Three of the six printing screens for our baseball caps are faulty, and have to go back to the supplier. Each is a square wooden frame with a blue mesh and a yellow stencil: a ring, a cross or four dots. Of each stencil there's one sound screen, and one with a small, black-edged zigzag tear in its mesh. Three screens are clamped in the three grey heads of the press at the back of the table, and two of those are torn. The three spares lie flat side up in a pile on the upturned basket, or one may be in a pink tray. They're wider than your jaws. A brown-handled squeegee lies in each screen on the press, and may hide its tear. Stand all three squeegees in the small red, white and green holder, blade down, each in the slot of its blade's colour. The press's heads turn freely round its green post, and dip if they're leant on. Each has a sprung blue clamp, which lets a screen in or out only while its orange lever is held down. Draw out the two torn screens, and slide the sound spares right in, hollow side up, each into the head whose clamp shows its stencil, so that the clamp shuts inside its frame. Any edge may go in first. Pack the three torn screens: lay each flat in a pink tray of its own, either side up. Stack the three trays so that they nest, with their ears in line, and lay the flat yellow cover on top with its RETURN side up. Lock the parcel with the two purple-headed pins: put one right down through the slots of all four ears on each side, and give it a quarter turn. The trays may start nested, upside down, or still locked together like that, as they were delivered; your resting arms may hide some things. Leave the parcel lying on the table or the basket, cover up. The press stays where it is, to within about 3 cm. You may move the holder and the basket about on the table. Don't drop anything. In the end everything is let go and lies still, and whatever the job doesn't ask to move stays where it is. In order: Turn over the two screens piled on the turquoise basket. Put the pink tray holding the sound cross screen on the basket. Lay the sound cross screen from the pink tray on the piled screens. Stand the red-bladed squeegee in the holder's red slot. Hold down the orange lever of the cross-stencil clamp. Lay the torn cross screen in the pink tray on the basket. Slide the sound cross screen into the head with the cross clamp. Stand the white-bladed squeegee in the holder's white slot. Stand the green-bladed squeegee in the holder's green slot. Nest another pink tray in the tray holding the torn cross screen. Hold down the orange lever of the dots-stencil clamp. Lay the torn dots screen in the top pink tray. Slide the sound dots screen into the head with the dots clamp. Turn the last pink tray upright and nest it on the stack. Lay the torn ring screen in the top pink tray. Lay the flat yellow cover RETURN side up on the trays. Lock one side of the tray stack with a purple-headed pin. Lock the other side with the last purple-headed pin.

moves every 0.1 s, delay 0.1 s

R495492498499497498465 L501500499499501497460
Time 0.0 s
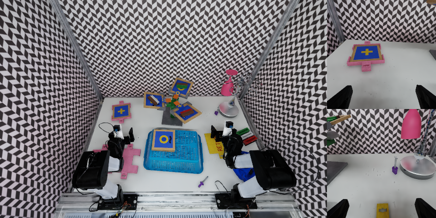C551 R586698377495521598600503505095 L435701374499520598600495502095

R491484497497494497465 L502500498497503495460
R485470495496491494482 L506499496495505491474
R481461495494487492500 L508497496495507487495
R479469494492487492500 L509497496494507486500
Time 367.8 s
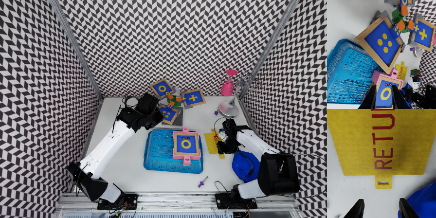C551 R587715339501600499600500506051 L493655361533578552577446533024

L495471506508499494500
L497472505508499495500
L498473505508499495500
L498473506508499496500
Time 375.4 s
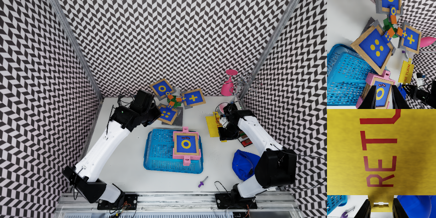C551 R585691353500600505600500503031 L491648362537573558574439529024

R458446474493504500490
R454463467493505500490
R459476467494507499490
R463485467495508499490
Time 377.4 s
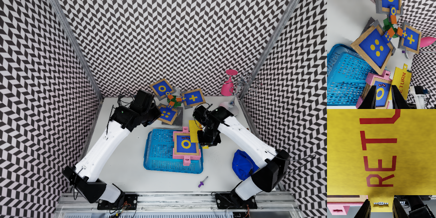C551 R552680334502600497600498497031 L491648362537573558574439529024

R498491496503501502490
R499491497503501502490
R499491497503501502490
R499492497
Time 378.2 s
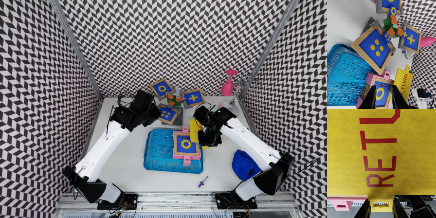C551 R552678333500600500600500496031 L491648362537573558574439529024

R492501495
R484503491
R477505486
R474507485
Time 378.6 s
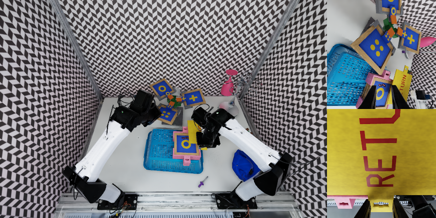C551 R549678331499600500600501497031 L491648362537573558574439529024

R473509485500503499490
R473511485500504499490
R473513486499505499490
R475514489499505498490
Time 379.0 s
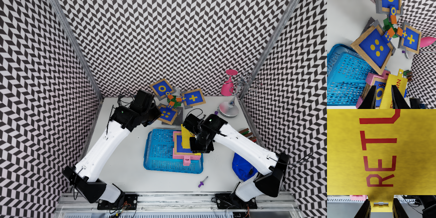C551 R538678324498600501600502498031 L491648362537573558574439529024

R481513493499505498490
R484512495499504498490
R486510496500503498490
R486510496500503498490
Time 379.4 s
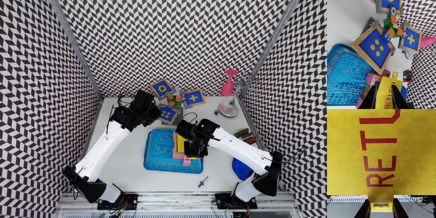C551 R533680320498600500600502496031 L491648362537573558574439529024

R487510497
R489508500
R492510501
R493511502
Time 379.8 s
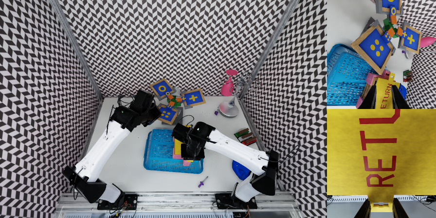C551 R530682318499600500600501494031 L491648362537573558574439529024

R493513502
R495514502
R497513502
R499511502
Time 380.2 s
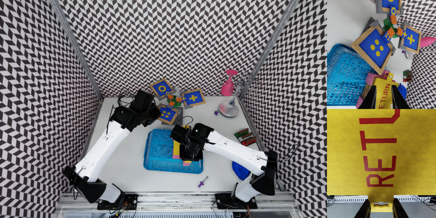C551 R528683318497600501600503494031 L491648362537573558574439529024

R500510502
R500510502
R500509502
R500508502
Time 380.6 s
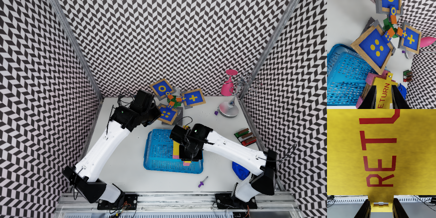C551 R528684318498600500600502493031 L491648362537573558574439529024

R500505502
R501502501
hold
hold
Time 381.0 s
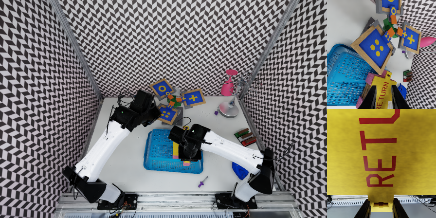C551 R528685319500600500600500493031 L491648362537573558574439529024

hold
R501501500
R501503500
R501504501
R501504502500501500490
R501503502
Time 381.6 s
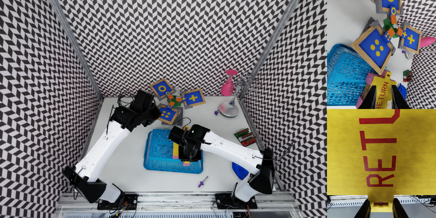C551 R528686319501600500600499493031 L491648362537573558574439529024

R501503502
R501503501
R501503501
R501503501
R501503502
R502503502
R501503502
R501503501
R501503501
R501503501500501500514
R501503501500501500513
R501503501500501500512
hold
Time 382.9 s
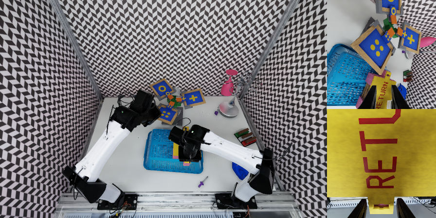C551 R528687318501600500600499493043 L491648362537573558574439529024

R500498502
hold
R500491500
R500485500
R500476500
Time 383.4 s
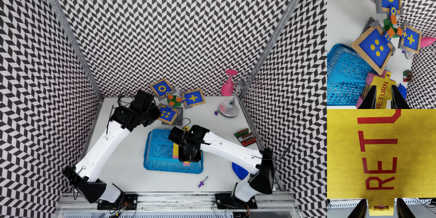C551 R528686319500600500600500493043 L491648362537573558574439529024

R501471500
R502476497
R504483495498499498500
R506490492497498497500
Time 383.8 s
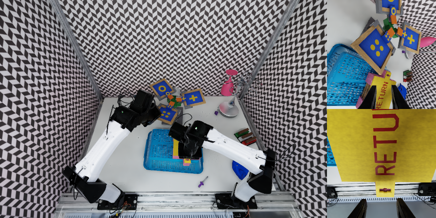C551 R527678319498600502600502493043 L491648362537573558574439529024

R506493490498498497500
R509493478498494497500
R512492466499490497500
R517494457500483497500
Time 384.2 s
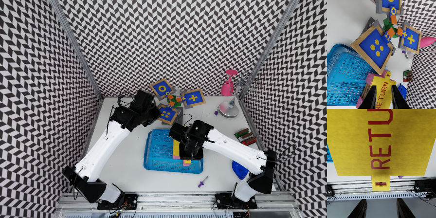C551 R528677315501600500600499498043 L491648362537573558574439529024

R522495454500479497500
R523498460500476496500
R521501466500474495500
R519504471500473495490
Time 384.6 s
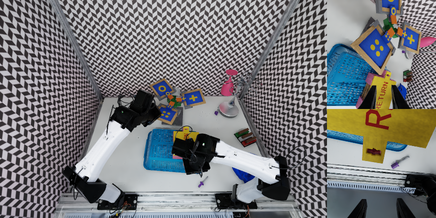C551 R534677301504600501598496520043 L491648362537573558574439529024

R518505474500472495490
R517505477500471495494
R516505479500471495500
R515506481499471495500
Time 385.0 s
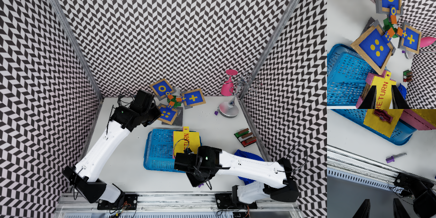C551 R538680293510600502589490545034 L491648362537573558574439529024

R515507483499471495500
R514507485499471495500
R513507486498471496500
R511508488498471496500
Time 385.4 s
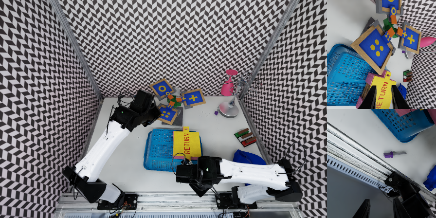C551 R542684288515599504572486568034 L491648362537573558574439529024

R510509489498470496500
R509509490497470496500
R509509491497470496500
R508510494497470496500
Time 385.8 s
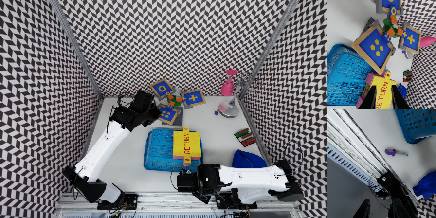C551 R545688284520598507550484585034 L491648362537573558574439529024

R508510494497470496500
R507511496496470496500
R506511497496470496500
R506511499496470496500
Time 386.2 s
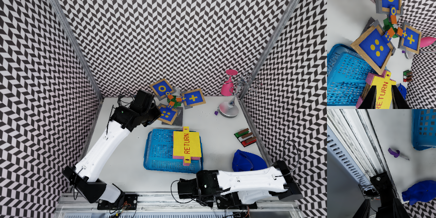C551 R547692283523597510525484596034 L491648362537573558574439529024

R505512500496469495500
R505513502495469495500
R504513504495470494500
R503514506495470494500
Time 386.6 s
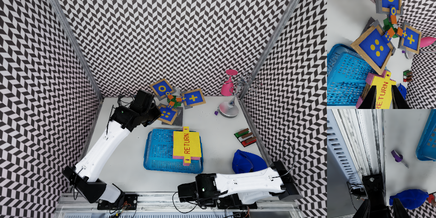C551 R549697284526596513497487599034 L491648362537573558574439529024

R502515508495470493500
R502518512494470492500
R501519515494469492500
R499519520495473492500
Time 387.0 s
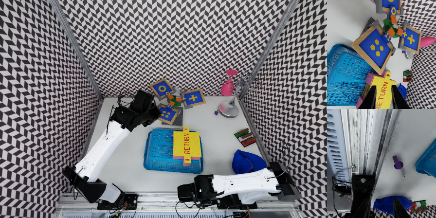C551 R549701286527595517473491596034 L491648362537573558574439529024

R497517521495476494500
R496515520496480495500
R497513517496483496500
R498509511497487496500
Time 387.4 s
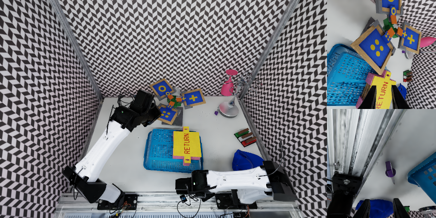C551 R548707293529594520453496588034 L491648362537573558574439529024

R499508508497490497500
R500508505497493497500
R501509505498495497500
R501509504498495497500
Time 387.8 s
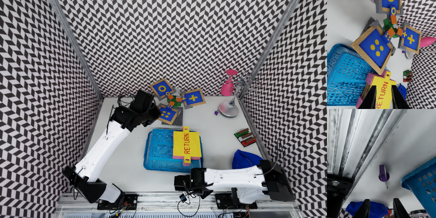C551 R547709296528594521447497585034 L491648362537573558574439529024

R501509504498496497500
R501508504498496497500
R502507503498497497500
R503504501498497498500
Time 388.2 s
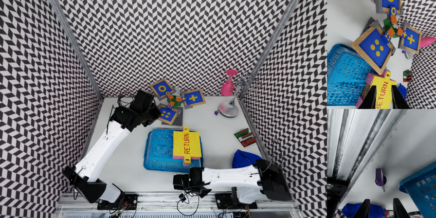C551 R546712297529593522445498583034 L491648362537573558574439529024

R504502500498498498500
R504501499498499498500
R504501499498499498500
R504500499498499498500
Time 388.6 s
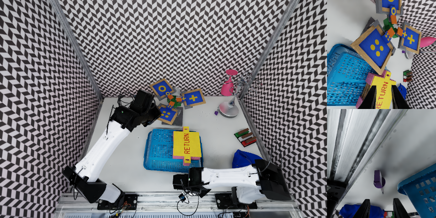C551 R546712297528593522444498583034 L491648362537573558574439529024

R504500499498499498500
R503500499
R503500498
R503500498
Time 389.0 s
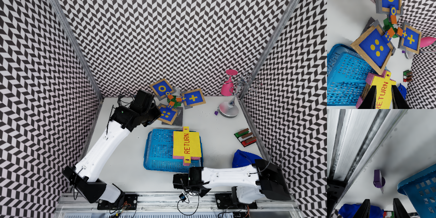C551 R546712298529593522443499582034 L491648362537573558574439529024

R503500498
R502500498
hold
hold
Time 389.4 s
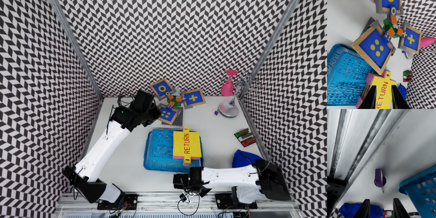C551 R547712298530593521443499582034 L491648362537573558574439529024

hold
hold
R500508498499497500500
R501515497500493500500
R500514498500493500500
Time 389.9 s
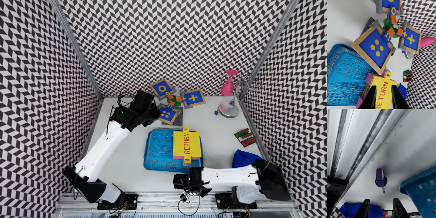C551 R549714297531593521442501581034 L491648362537573558574439529024

R496515499500494502500
R491514500501494504500
R492516500501494504500
R492514500501495503500
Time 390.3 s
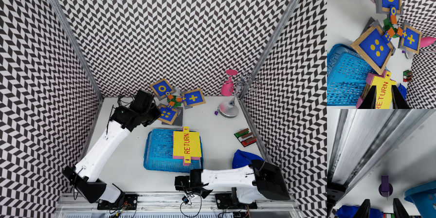C551 R550718296531592521439503579034 L491648362537573558574439529024

R491511501501496503500
R491510501501496503500
R492510501501497503500
R493511500501497503500
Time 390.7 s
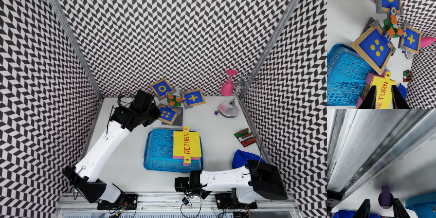C551 R550722296531593521437503578034 L491648362537573558574439529024

R493509500501498503500
R493506500501498503500
R493503501501498503500
R493502501501498503500
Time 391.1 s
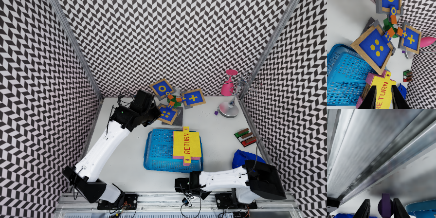C551 R549723296530593522437502578034 L491648362537573558574439529024

R494501500501498502500
R495501500
R497500501
R498500501
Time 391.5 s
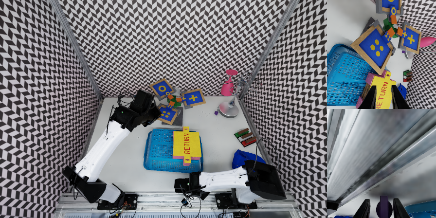C551 R548724296528593522436501577034 L491648362537573558574439529024

hold
hold
R500499501501500500466
R500499501501500500466
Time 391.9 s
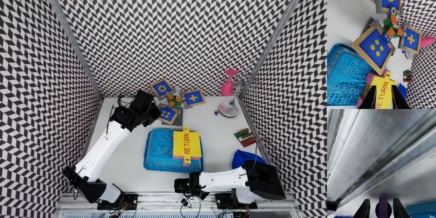C551 R548724296528593523436501576014 L491648362537573558574439529024

R500499501501500500486
R500499500500500500491
R500500500500500500491
R500500500500500500491
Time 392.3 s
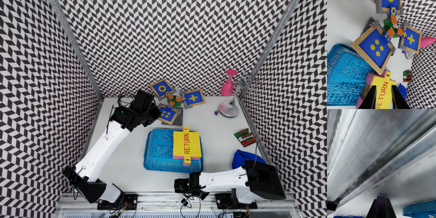C551 R548724296528593523435501576010 L491648362537573558574439529024

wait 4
R500496500
R500492500
R500484501
R500477502500501501491
R500468504499502504491
R502461506498503506491
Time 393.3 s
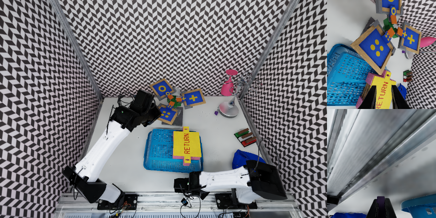C551 R547720297527593523435500576010 L491648362537573558574439529024

R505449510496505511491
R507440515493508515491
R508434517491509519491
R507434516490508520491
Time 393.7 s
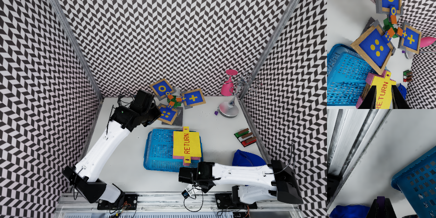C551 R547702303513597520444490582010 L491648362537573558574439529024

R506439513489506520491
R504443512488505521491
R501447513488504522491
R497448515488504524491
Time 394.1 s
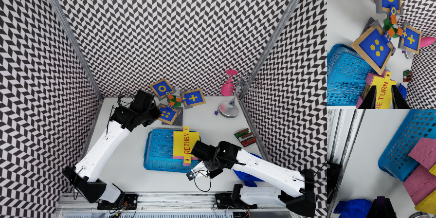C551 R549683312494599513457486589010 L491648362537573558574439529024

R492452516489503525491
R488455517489503526491
R484462520489503527491
R481465523489503528491
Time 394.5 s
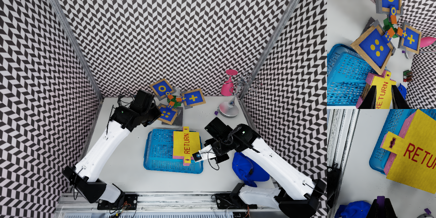C551 R549669320474596507469485594010 L491648362537573558574439529024

R477468526490503530491
R474469529491504531491
R472473531492505531491
R470475535493505531491
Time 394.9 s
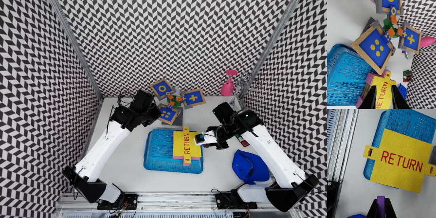C551 R546663330453588500481490598010 L491648362537573558574439529024

R475479526497503525491
R474480529498504525491
R473480533498506526491
R477482531498506523491
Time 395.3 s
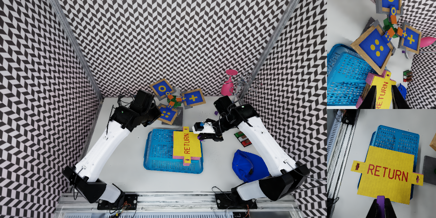C551 R540662339438578498488493599010 L491648362537573558574439529024

R476484536497507524491
R475484539497508525491
R478485535498507524491
R479488534497506522491
